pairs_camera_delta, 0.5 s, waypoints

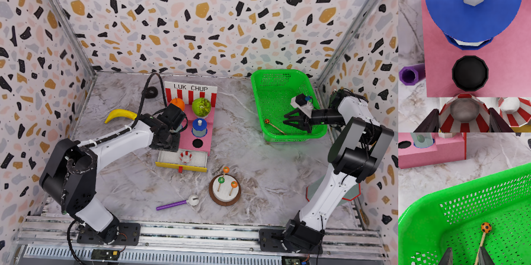R 345 -52 891, -79 4 61, 34 -80 49, 26. L -119 45 866, 0 22 98, 99 13 -3, 48. Camera 843, 2 -53 -85

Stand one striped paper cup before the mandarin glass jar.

R: position x=+0 y=-1 z=+0 rotation rx=+0.0 ry=-0.1 rz=-0.3 grip=+1 | L: position x=+10 y=-34 z=+5 rotation rx=+1.1 ry=+0.9 rz=-0.2 grip=-1
